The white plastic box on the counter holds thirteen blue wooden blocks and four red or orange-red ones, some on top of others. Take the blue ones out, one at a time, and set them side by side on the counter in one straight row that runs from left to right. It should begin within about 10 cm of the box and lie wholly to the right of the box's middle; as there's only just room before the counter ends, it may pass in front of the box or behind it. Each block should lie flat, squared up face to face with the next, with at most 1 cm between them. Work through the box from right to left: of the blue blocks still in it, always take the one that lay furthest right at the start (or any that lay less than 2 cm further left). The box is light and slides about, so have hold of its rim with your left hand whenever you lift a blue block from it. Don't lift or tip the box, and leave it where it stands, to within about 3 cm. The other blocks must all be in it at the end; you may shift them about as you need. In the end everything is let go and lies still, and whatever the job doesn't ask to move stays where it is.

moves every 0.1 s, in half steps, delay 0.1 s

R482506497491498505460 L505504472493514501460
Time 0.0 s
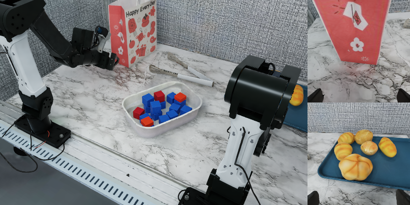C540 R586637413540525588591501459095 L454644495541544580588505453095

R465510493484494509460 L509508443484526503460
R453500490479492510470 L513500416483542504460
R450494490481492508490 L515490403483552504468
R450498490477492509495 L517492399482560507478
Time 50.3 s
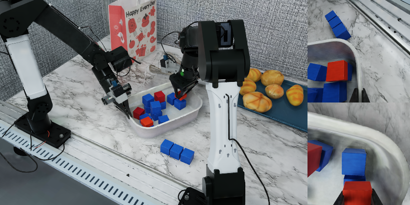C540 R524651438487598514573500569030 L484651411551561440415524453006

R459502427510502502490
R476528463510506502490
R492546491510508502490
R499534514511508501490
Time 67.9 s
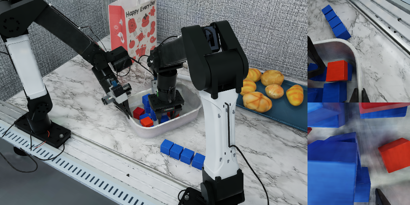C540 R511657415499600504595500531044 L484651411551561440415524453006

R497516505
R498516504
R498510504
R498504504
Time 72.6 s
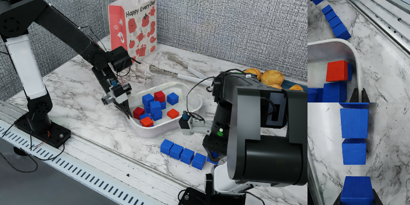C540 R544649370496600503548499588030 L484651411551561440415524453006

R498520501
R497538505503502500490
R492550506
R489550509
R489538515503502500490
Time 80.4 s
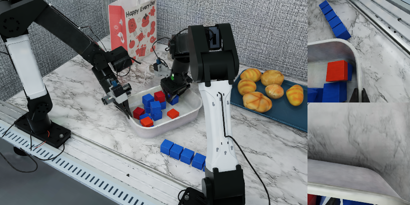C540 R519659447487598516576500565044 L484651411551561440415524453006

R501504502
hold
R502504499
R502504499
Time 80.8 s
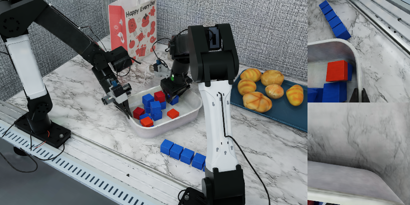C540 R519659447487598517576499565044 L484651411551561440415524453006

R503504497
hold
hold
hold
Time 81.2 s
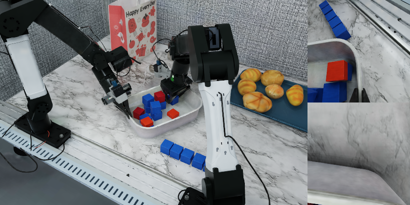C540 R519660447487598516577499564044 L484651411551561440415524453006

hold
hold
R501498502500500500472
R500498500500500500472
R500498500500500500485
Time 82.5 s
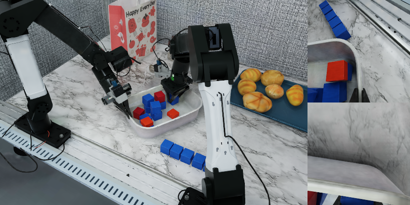C540 R519658446488598513577501564030 L484651411551561440415524453006

R498390507506498500490
R509380482510496502490
R523386447511492501490
R535414405507488502490
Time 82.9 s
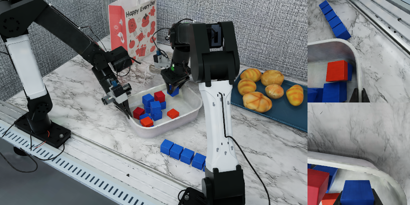C540 R519647445488598515576500565030 L484651411551561440415524453006

R545440389506484500490
R551464381504480502490
R548476378504476502490
R549476372507472505490
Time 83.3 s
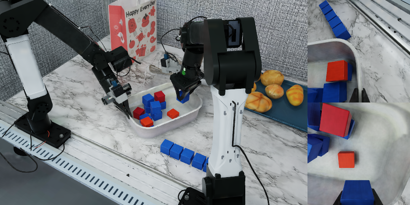C540 R528643423488599510573502568030 L484651411551561440415524453006

R549474366510470505490
R550474361510468505490
R550478358510464505490
R549484356507464505490
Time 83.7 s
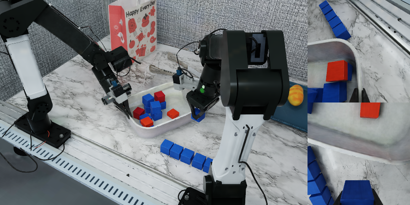C540 R538641400487599510566501575030 L484651411551561440415524453006

R549492351505462506490
R544502358504464505490
R538512363504464505490
R526518391504468502490
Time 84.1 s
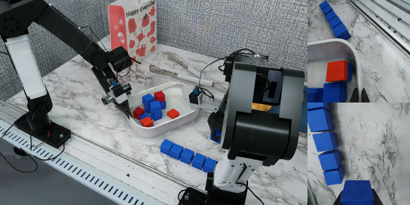C540 R549642378486598511559499581030 L484651411551561440415524453006

R520520415507470502490
R505524451505474503490
R495530473504478505490
R485528489502482506490
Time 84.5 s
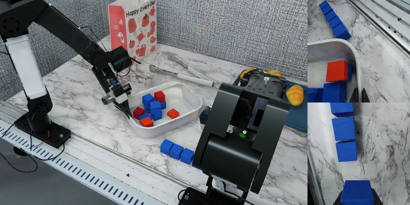C540 R553646366485598510553499585030 L484651411551561440415524453006

R486524496504488505490
R490512501504492505490
R491504502505494503490
R490498503505494503490
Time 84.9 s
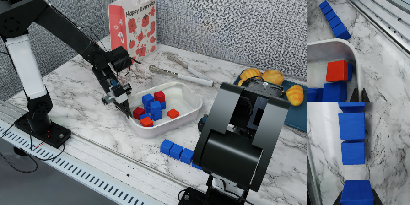C540 R553650366485598509551500586030 L484651411551561440415524453006

R490498501504494505490
R489498499504494505490
R487498498504494505490
R489498496503496503490
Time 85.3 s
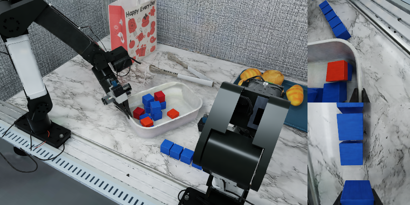C540 R552650366484598510550499587030 L484651411551561440415524453006

R493498498
R494496500
R496498498
R497500497
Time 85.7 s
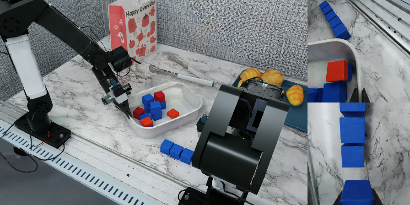C540 R552650366483598511548499587030 L484651411551561440415524453006

hold
hold
hold
R500518503502500499490
R498538507504500499490
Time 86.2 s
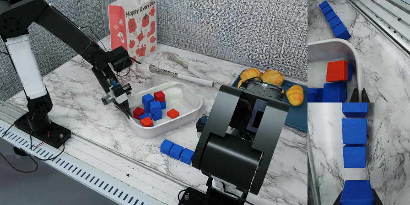C540 R551650366483598510548499588030 L484651411551561440415524453006

R494550508
R493550514504502499490
R498540520
R501532520504506499490
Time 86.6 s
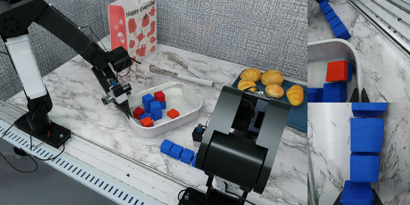C540 R549658364482598508546501589030 L484651411551561440415524453006

R506522519504506499490
R504518515503506497490
R505512512
R503508510
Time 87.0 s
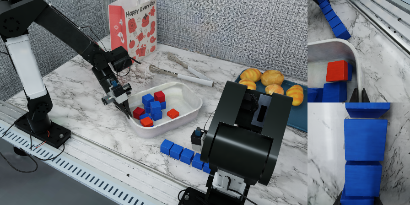C540 R548661365482598509547500588030 L484651411551561440415524453006

R505504509
R505504509
R506504508
R505504506
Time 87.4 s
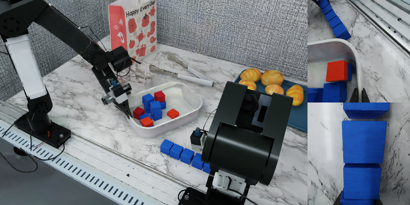C540 R548661366482598510547500588030 L484651411551561440415524453006

R505502506
R505502506
R504502505
R504502505
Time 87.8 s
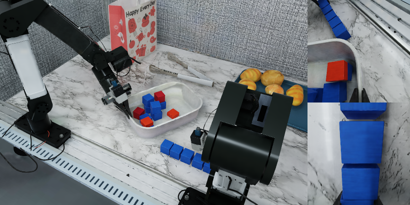C540 R548661366482598510548500588030 L484651411551561440415524453006

R504502505
R504502502
R504502502
R504502502
R504502502
R504502502
R504502502
R504500502
R504502502
R504502502
R504502502
R504500502502500499515 L500500500500500500520
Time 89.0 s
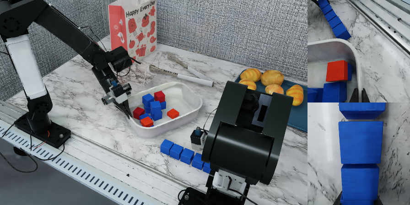C540 R548661366482598510549500587030 L484651411551561440415524453006

R504500502502500499515 L500500500500500500520
R504500502502498499512 L497498497497500500512
L498496494
R499498496 L498496494
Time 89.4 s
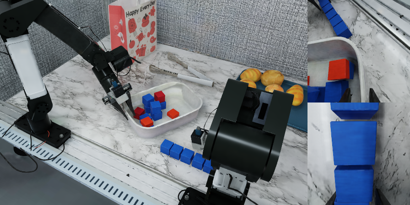C540 R549661367483598511549499587044 L484652412552562441416526453025

R499498496 L496496493
R495478488494498502500 L484478487492500506500
R492460481493500504500 L473460481491500511500
R490428501496502501500 L482426489492496506500
R491406523502506499500 L500398503494494502500
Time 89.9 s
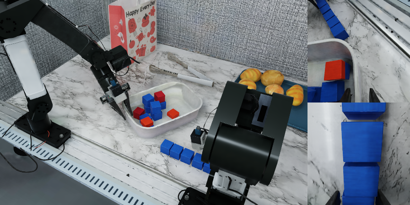C540 R548657366482598510548500588044 L482648410550562440415523453025

R475410545502516499500 L542416538491488511500
R457426555500526500500 L573448564483480523500
R442446562497536503500 L587484581475474532500
R440454574495548504500 L587502581471472537500
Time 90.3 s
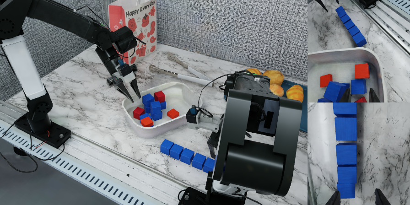C540 R542645375484598514550496587044 L493637420552562442418519447025

R437460590497558503500 L580500576470470536500
R433460604500566503500 L582494575472470535500
R427460615504570502500 L576494572470470533500
R424460624504576502500 L573496567470470533500
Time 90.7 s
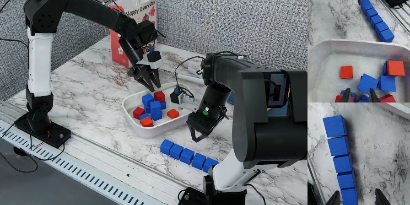C540 R531640387487598512566500575044 L508636434552563442424502435025

R420464628507576502500 L565500561471472530500
R418470629507576502500 L559500557471474530500
R421476627507572502500 L555500553472478526500
R424478624507566502500 L553500550473480523500
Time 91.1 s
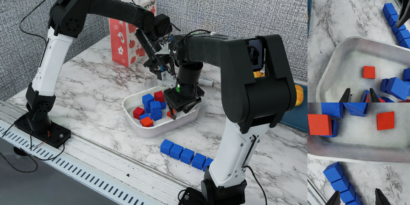C540 R516636405491599514585500552044 L521636445552563442433488427025

R433480612507556502500 L547504544476482521500
R440484596505548503500 L544504539476484518500
R451490575505536503500 L541514536479486512500
R461494562507528502500 L540524535482488510500
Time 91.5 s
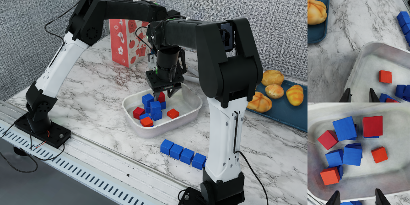C540 R506634422493598518595500532044 L530636453553562442439480423025

R477510538506518500500 L522538520484492509500
R488522523503512500500 L508546506486494509500
R494526515502508499500 L496544495488496508500
R495532512502506499500 L496540495490498506500
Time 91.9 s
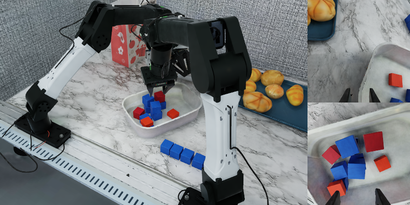C540 R504636425494598519596501526044 L532641456553562442443475422025

R496528511 L499528498493498504500
R495518512 L503516500493498501500
R494510515504504499500 L502516499493498501500
R494508515506504500500 L500516500493498501500
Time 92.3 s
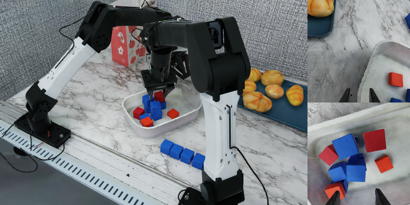C540 R504638424495598518597501526044 L532643456553562441443475422025

R494508515504504499500 L499516498494498502500
R494508515504504499500 L499514498494498502500
R495506512 L500512500494498502500
R495502510 L500510500
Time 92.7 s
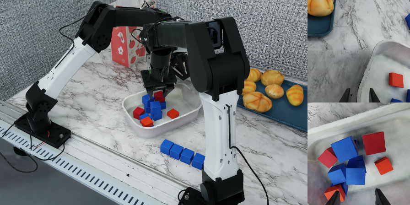C540 R504639425495598518597500524044 L532643455553561441443474422025

R497498505 L500510500
R498496504 L500504500
R500496503
hold
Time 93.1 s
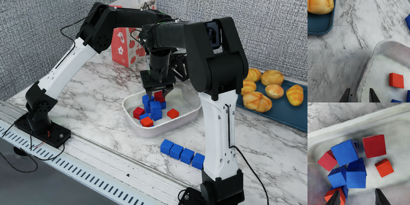C540 R503640426496598520597500524044 L532645455553560440444472422025

hold
L499512496502502499495
L499520493502502499495
L499526493
L502516493
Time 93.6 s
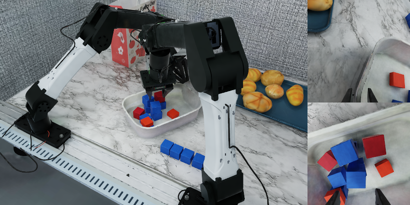C540 R503639426496598520597500524044 L531649454552560439444470423020

L506508495505500493500
L503506495503500495500
L503500495503500495500
L502496499507500496500
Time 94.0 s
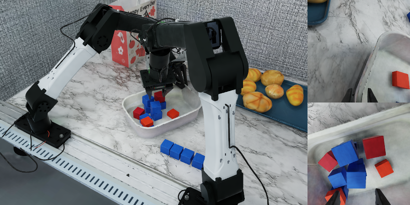C540 R503639426495598520597500524044 L531652453553558438444468423020

L500498500509502498500
L498498501510502499500
L500498503511502501500
L498498504511502501500
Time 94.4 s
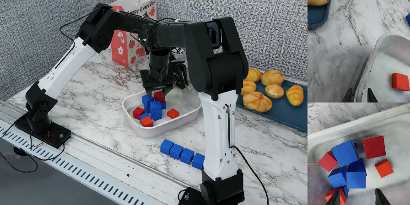C540 R503639426496598520597500524044 L531652453554557438444468423020

L498498504511502501500
L498498504511502501500
L498498504511502501500
L498498504511502501500
L498498504508500501500
L500496503
L498496501
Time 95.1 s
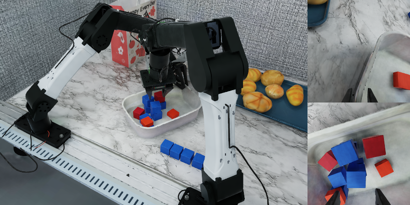C540 R503639426496598520597500524044 L531652453553560440444471422020

L498496501
L498496501
L500496500
L500496497
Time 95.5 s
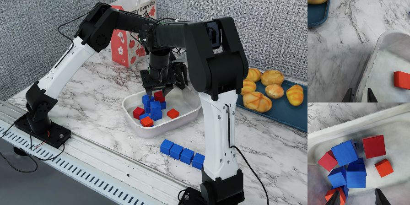C540 R503639426496598520597500524044 L531653453553561440444472422020

L500496497497500500486
L500496497497500500486
L503498500499500498494
L503498500497500500495
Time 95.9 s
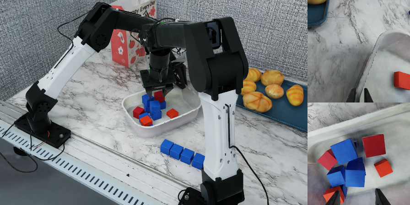C540 R503639426496598520597500524044 L531652453552561440443472422012

L503498500497500500495
L503498500497500500495
hold
hold
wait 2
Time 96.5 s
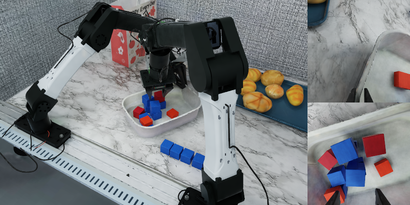C540 R503639426496598520597500524044 L531652453552562441444473422012

hold
hold
L502498496
L502498496
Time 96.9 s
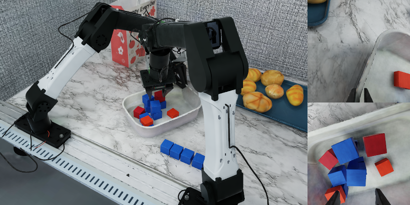C540 R503639426496598520597500524044 L531652454552562441444473422012

L502498496
L502498496
L502498496
L502498496
L502498496
L500498497
hold
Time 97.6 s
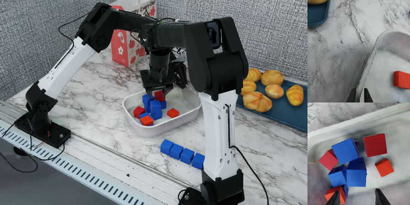C540 R503639426496598520597500524044 L531652453552561440443472422012

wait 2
R497516505501500502500
R493534514504502502500
R493548511
R497564505
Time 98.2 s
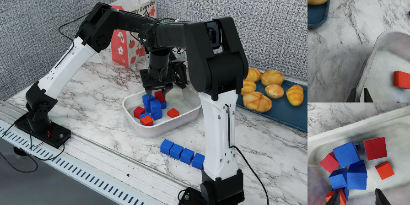C540 R503640428494597522597500524044 L531652453552560440443472423011

R499568498
R500562500496502498500
R499550498
R500544497
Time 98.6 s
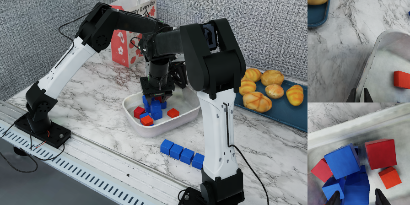C540 R503648428495598521597500524044 L531652453552560440443472423011

R500536494
R500528494
R500522494
R502522493
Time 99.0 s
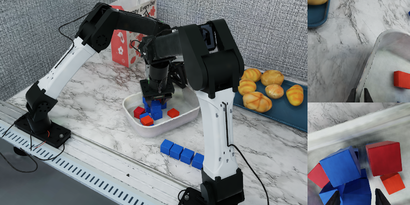C540 R503649428495597522597500524044 L531652453552560440443472423011

R502522493
R504522492
R502520493
R500512494
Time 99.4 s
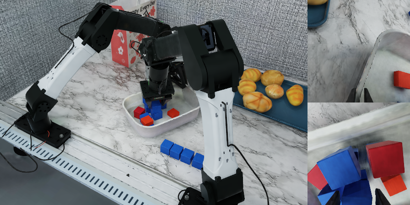C540 R503651427495598520597500523044 L531652453552560440443472423011

R500506497
hold
hold
hold
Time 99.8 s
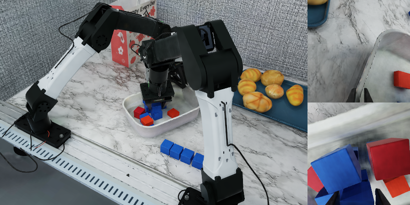C540 R503652427495598520597500523044 L531652453552560440443472423011

hold
R500498500500500500472
R500498500500500500472
R500498500500500500485
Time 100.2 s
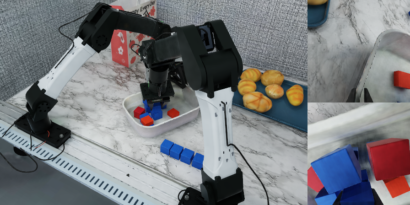C540 R503652427495598520597500523030 L531652453552560440443472423011

R500498500500500500486
R500498500500500500486
R500498500500500500486
R502474496497500500490
R504452492496500498490
R519424476498492501490
R531402466505486503490
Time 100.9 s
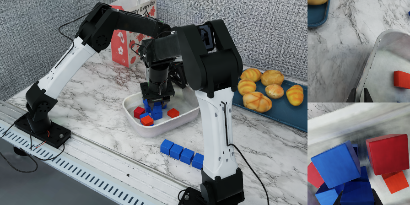C540 R503650426497598518597499523030 L531652453552560440443472423011

R563416423505472503490
R591442391503462503490
R611478364497450500490
R611492359494440500490
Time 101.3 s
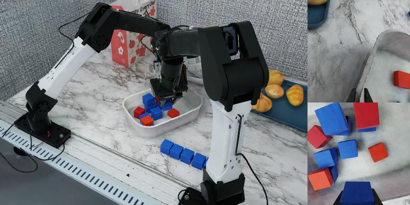C540 R517640411494598518594500534030 L531652453552560440443472423011

R603492365498430501490
R598490368500424503490
R588490378503424503490
R579494380501426504490
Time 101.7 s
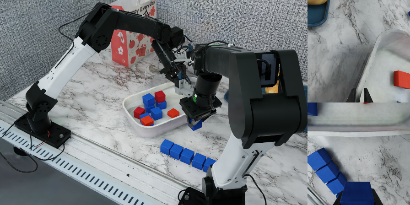C540 R536640390490598515582500557030 L531652453552560440443472423011

R570500388501428504490
R564504393501432504490
R556512402501436504490
R549516409501440504490
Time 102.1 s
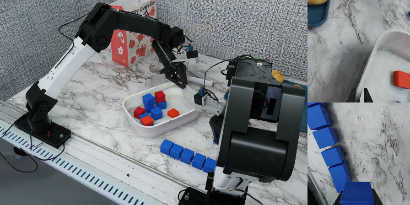C540 R552641375488598513568499573030 L531652453552560440443472423011

R541522421503446503490
R537522432504452502490
R514528454505462503490
R495532475504470505490
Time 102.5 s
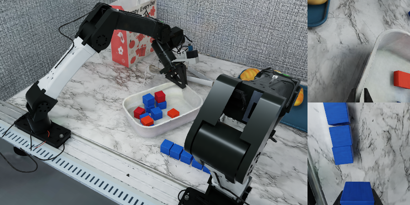C540 R561645363487599511557499582030 L531652453552560440443472423011

R484530490502476506490
R486526496502484506490
R489514499504490505490
R489506499504494505490
